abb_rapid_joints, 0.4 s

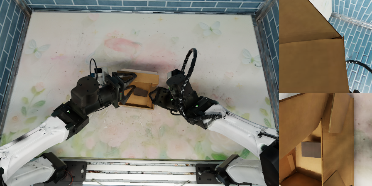R joints 39 85 42 -5 -8 55, 280 -54 74, 42 52 -75, -9 -79 -60, 44. L joints -37 72 34 20 16 -99, 287 35 194, 57 -77 -30, 40 -6 91, 50. Camera 0 9 839, 36 0 -93, 2 -100 0
T_ROB_R: MoveAbsJ [38.6,84.9,41.7,-5.5,-7.9,54.6], vmax, fine, tool0;
T_ROB_R: g_MoveTo 44.2;
T_ROB_L: MoveAbsJ [-37.2,71.9,34.2,20.0,15.6,-99.3], vmax, fine, tool0;
T_ROB_L: g_MoveTo 49.5;

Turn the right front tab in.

T_ROB_R: MoveAbsJ [38.7,84.9,41.6,-5.4,-7.9,54.6], vmax, fine, tool0;
T_ROB_R: g_MoveTo 43.6;
T_ROB_L: MoveAbsJ [-37.3,72.2,34.7,20.8,15.6,-99.6], vmax, fine, tool0;
T_ROB_L: g_MoveTo 50.4;
